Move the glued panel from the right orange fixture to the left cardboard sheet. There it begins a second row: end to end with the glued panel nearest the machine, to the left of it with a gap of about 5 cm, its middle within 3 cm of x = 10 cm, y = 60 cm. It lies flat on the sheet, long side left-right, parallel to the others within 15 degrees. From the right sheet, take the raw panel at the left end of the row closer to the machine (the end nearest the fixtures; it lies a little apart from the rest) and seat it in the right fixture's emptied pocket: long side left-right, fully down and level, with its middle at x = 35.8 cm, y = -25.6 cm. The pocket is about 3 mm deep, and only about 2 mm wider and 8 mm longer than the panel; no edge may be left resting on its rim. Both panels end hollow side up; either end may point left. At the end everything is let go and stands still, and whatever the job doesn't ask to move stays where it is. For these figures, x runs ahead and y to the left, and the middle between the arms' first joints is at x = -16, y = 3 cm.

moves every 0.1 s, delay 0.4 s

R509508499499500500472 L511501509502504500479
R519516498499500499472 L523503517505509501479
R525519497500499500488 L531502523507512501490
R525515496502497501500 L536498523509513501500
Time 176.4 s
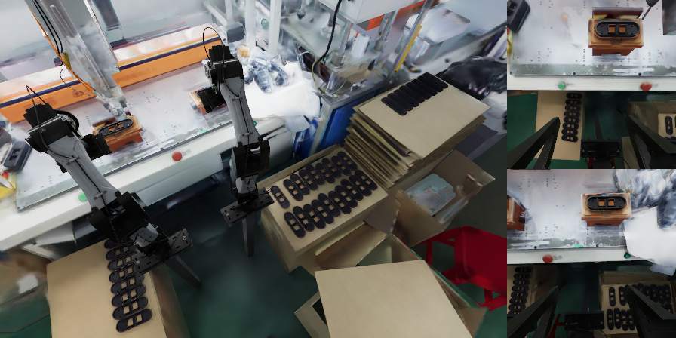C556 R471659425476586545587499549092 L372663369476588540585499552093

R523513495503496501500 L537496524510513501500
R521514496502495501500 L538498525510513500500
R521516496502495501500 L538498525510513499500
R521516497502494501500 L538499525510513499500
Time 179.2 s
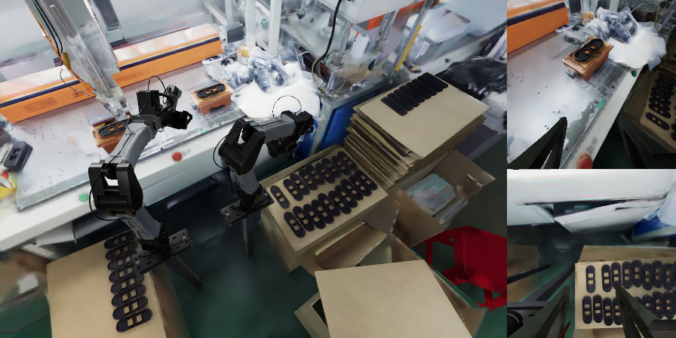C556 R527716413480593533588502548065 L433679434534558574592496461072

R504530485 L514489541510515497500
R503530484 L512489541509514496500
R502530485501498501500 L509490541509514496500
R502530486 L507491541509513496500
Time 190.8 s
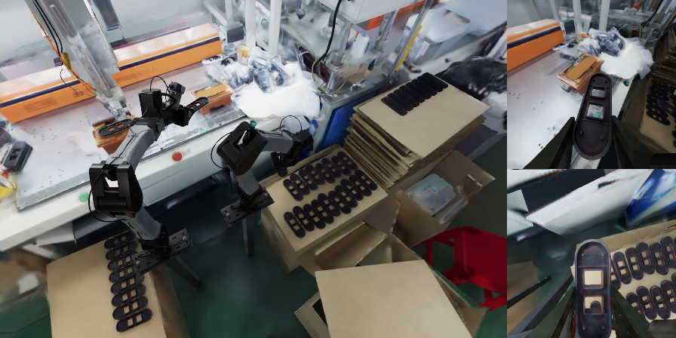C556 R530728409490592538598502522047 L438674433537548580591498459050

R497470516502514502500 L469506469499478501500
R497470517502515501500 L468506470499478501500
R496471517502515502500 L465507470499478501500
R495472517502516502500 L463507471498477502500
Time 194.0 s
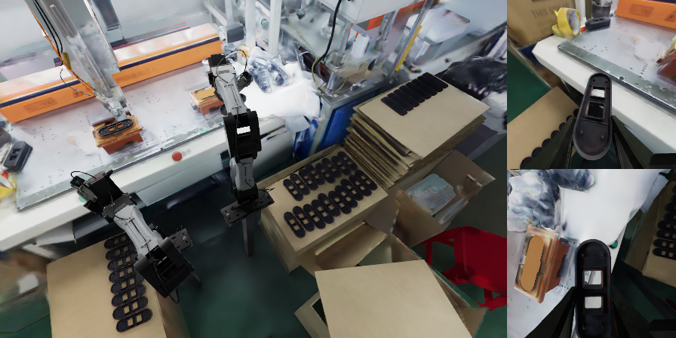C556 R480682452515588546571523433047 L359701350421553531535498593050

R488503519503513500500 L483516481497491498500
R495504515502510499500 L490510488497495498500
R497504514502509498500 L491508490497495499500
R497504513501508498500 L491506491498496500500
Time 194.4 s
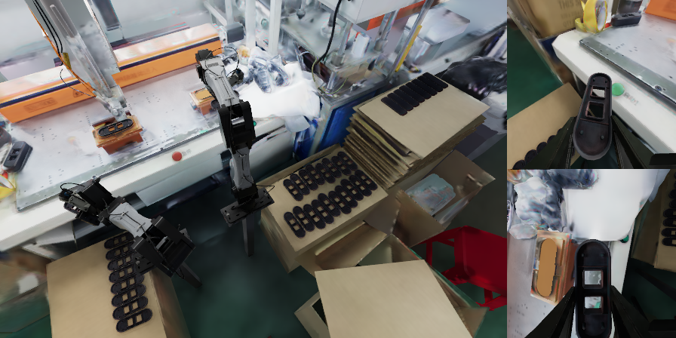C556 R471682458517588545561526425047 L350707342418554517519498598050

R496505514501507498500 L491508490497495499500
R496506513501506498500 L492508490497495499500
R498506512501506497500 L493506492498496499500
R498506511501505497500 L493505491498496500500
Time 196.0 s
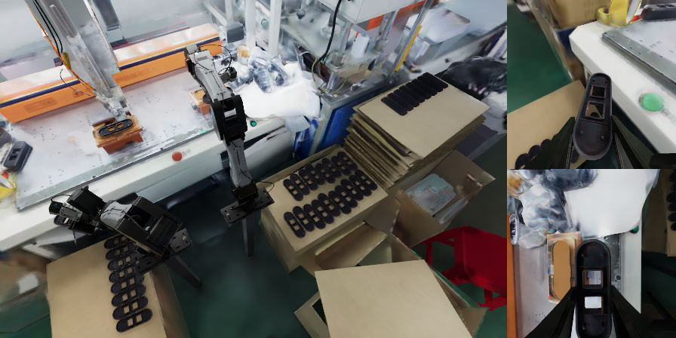C556 R464681464522588543548529417047 L342714334418556505505499600050

hold
hold
hold
hold
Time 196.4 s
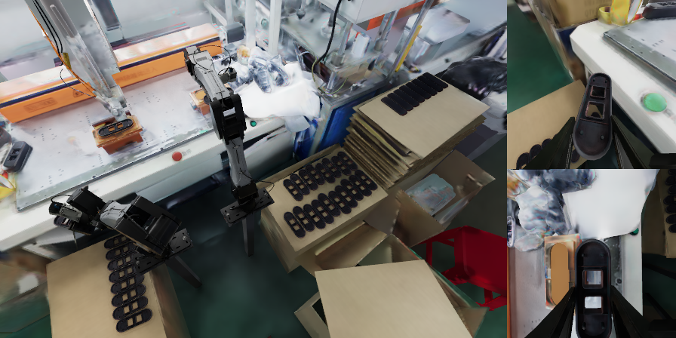C556 R465683465524587543548527417047 L342714334418556504504500600050

R496500507502500501500 L496513496500497500500
R492500513 L492525493500494500500
R489502516502500501500 L492536489499493498500
R489506517501499501500 L494538488499492497500
R488506516501499501500 L494534489500492498500
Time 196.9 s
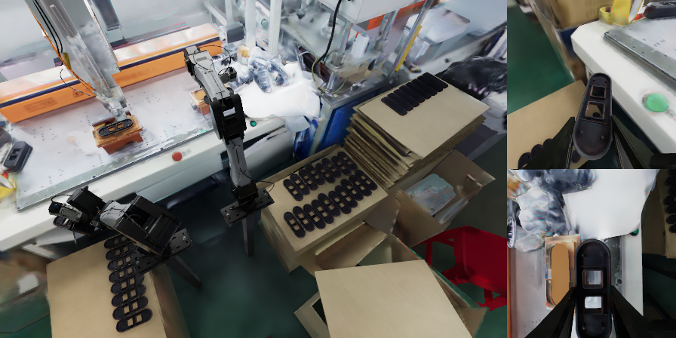C556 R465683465524587543548528417047 L341714333417555503504500600050

R487504517 L494532490501492498500
R487504517502499501500 L495530489501492498500
R487506516 L495529490501492498500
R488507515501500501500 L495528490501493499500
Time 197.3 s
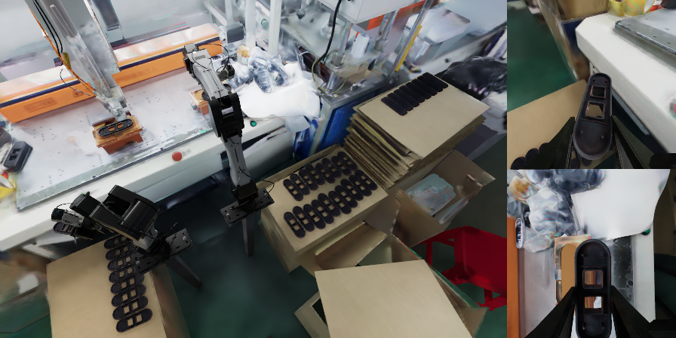C556 R462683471523586546547532418047 L337724331416555497497502600050

R489507514 L494528491501493499500
R491508511500500500500 L495529490501493498500
R491508510 L494528491501493498500
R493510508 L490526492501492500500
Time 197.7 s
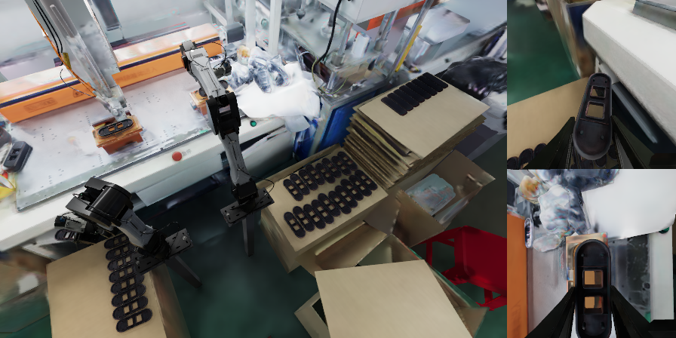C556 R458683478521584549547536419047 L334733328417554491490502600050

R494511506499500500500 L486524493502492502500
R496513503 L484525493502492502500
R496512502 L484527492502492502500
R497515500 L484530492502491502500
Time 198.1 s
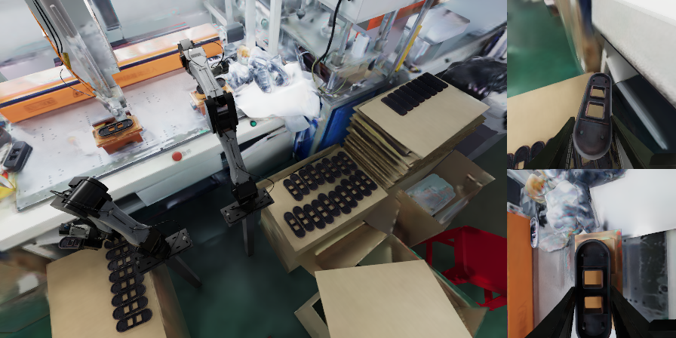C556 R455684483520583552546538420047 L334744324419556485484503599050

R498519499496499498500 L484532491502491502500
R499521497496499498500 L484534490502490502500
R499520497496499498500 L483535489502490502500
R500518495496499498500 L483535490502490502500
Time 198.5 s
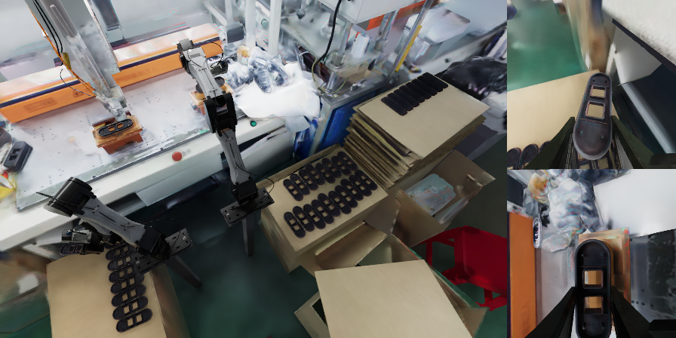C556 R454684485519582553545541420047 L330753322419555479477503597050

R500512495497499499500 L483535490501489503500
R501510493497499498500 L482535492501489504500
R502506492 L482535492501488504500
R502504491 L481534494500487505500
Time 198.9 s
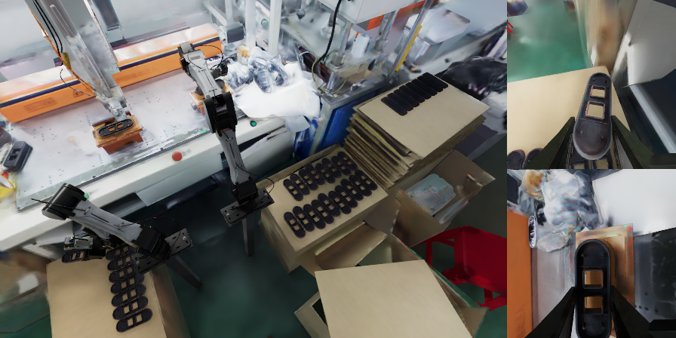C556 R453689486520583552545539420047 L326766318422555472469503595050

R503503489 L480534496500486506500
R504503488 L479529506498485508500
R504504488497499499500 L479523514496485510500
R504504488497499499500 L481516519498487509500
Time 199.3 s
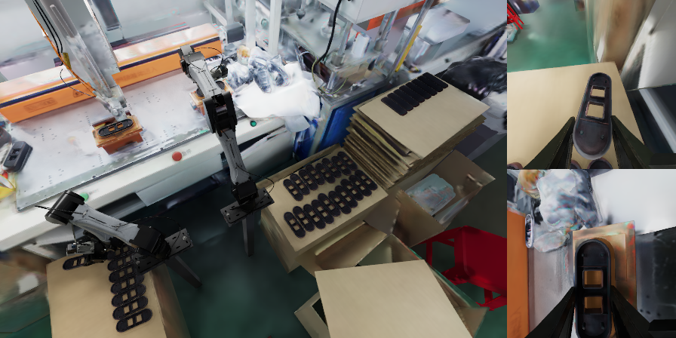C556 R453691486520583552545539420047 L321778316424554464459503591050

R504504488497499499500 L486513516500489506500
R504503488497499499500 L492512508502491502500
R503504490497499499500 L495513506504495500500
R503504490497498499500 L499511505504498499500
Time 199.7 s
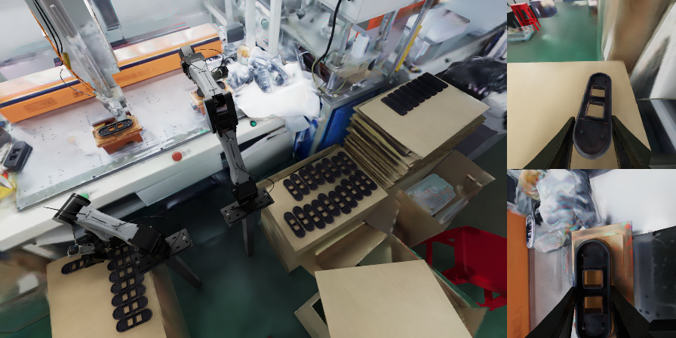C556 R454691485520583552545540420047 L314789318426548452448504585050

R503504490496499499500 L501510505504499499500
R502503491496499499515 L502509505503500499539
R501502493497499499515 L502507505502500499539
R500498496498499500515 L501505505502501499519
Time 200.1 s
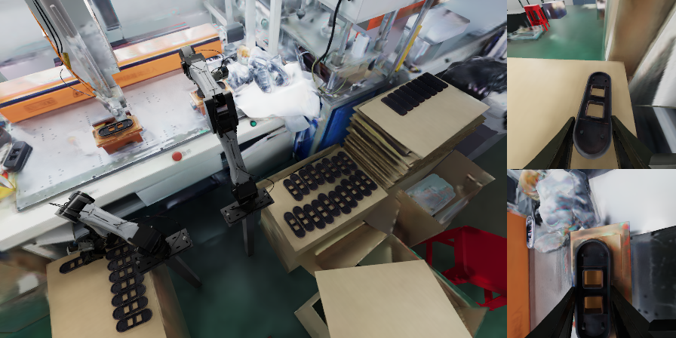C556 R454691484520582553545540420047 L310791320429547446441503581050

R498496499499499500507 L500503505
R498491500499499500511 L501499506
R496487502500499501508 L502497506
R495485505 L507495509
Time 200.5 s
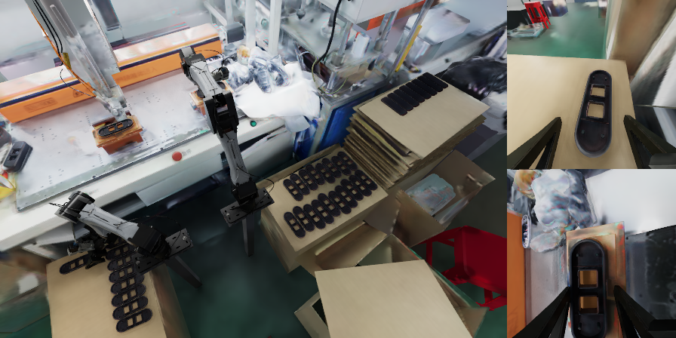C556 R455691483521583551545538419062 L311792320431548446440503580088

R495489504 L510492512
R497490502 L514490516
R498490500 L515487518502501503500
R500489496 L517486517502500503500
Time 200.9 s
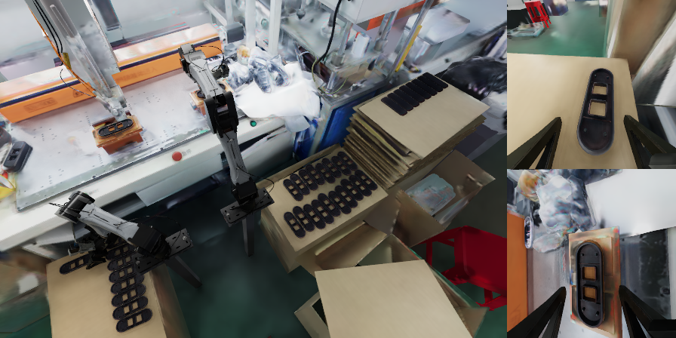C556 R456687482521584551545537419074 L312793319431548446440503580088

R503490492 L518485515502499504500
R506492486 L516483509502498505500
R509490482 L513481505502498505500
R508484484502499502500 L509481502502498505500
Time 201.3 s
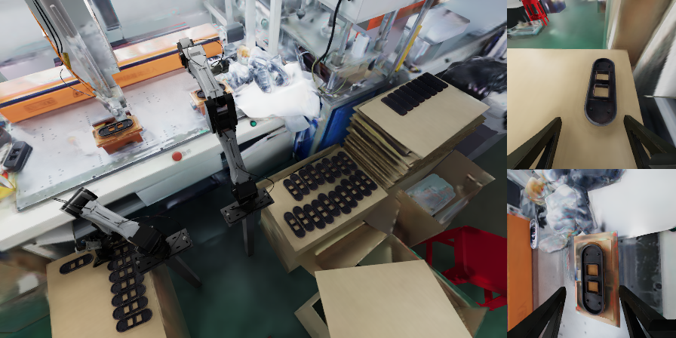C556 R456681481521584550545537419074 L319793322431550447442505581088

R507483487503499503500 L503480502502498506500
R505488490503499502500 L500481502502499506500
R504492492 L499482502501499505500
R504493493 L498483502501500504500
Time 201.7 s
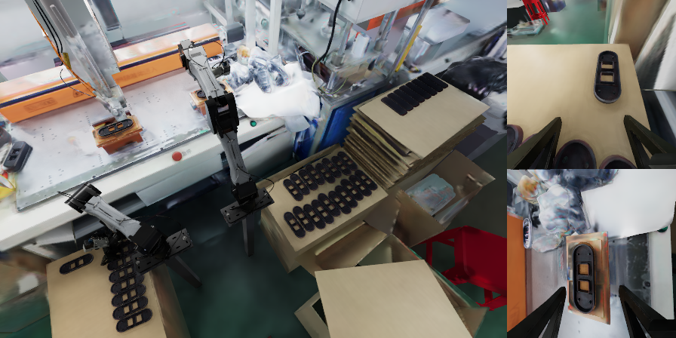C556 R458682476523585548546534418074 L327792323432551447442506581088

R504492494 L498483501501500504500
R504491493 L498483501501500504500
R504491494 L497484500501500503500
R503491496 L495486502501500503500
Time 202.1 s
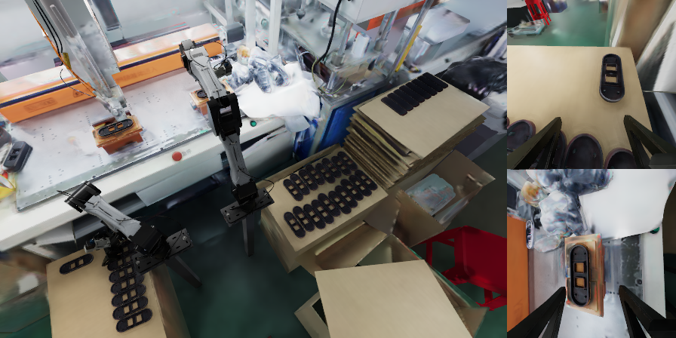C556 R460680473522584549546535418074 L330790322432550447441504580088

R502492498 L493488504501500503500
R501493500 L492489505501500503500
R501493500 L493489505501500503500
R501493500 L492489505501500503500
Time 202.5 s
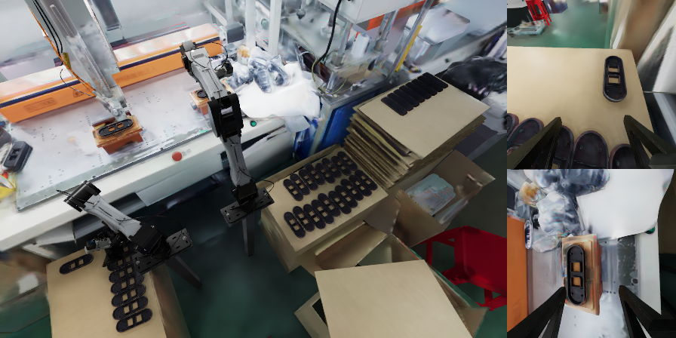C556 R461680471522584549546535418074 L331788321431550447441503580088

R501493500 L493489504501500503500
R501494499 L495492503
R500496499 L498496501
hold
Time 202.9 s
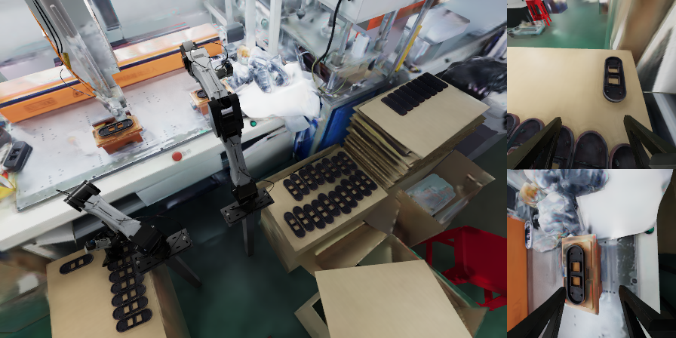C556 R461679471522584549546536419074 L331787321431550447441503580088

hold
hold
hold
hold
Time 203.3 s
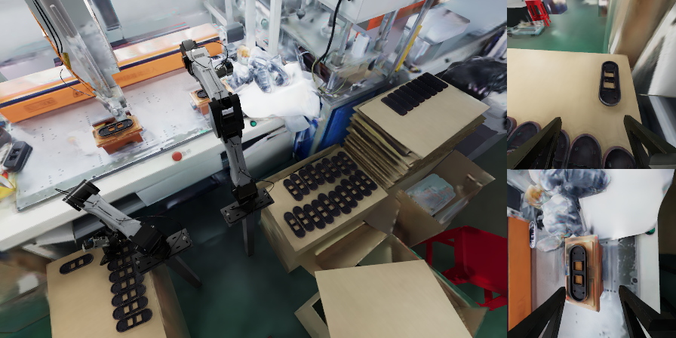C556 R461677471521584551546537420074 L330785322430549448441501580088

hold
hold
hold
hold
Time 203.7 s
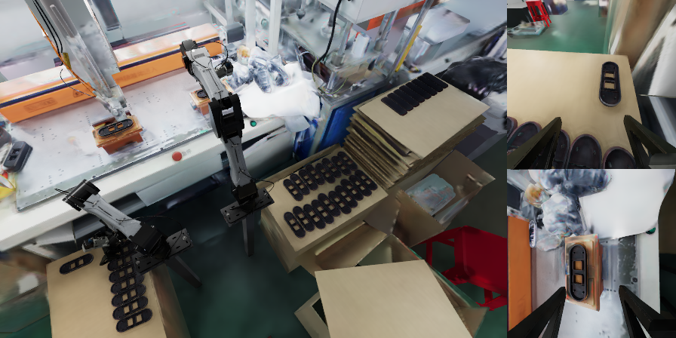C556 R461678470520584551546537420074 L329785322430549448440501580088

hold
hold
hold
hold
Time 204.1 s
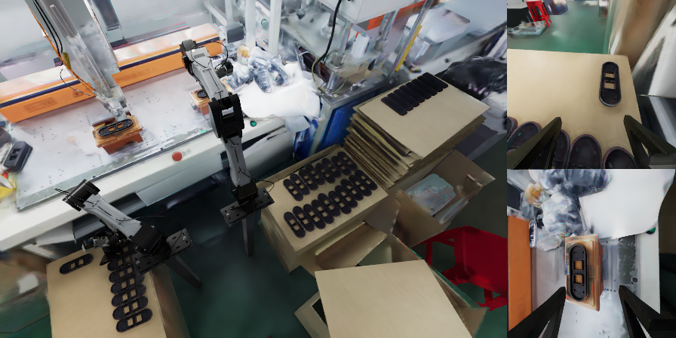C556 R461678470520584551546537420074 L329785322430549448440501580088

hold
hold
hold
hold
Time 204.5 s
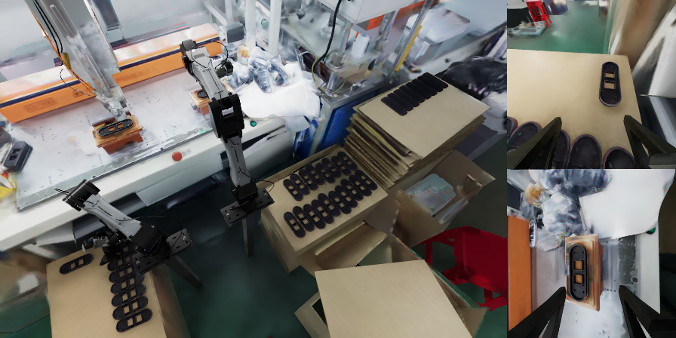C556 R461678470520584551546537420074 L329785322430548448440501580088

done
